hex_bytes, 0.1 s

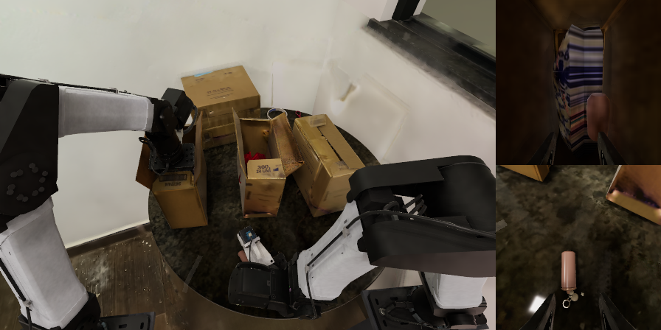R 18 633 218, -29 77 57, 87 -4 49, 45. L -181 531 426, -3 98 22, 100 1 9, 42. Camera 678, 0 76 65, 100 0 0

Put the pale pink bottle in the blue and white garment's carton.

7ED7FB85B7FF8087FF86982C80876F8027F98048D8
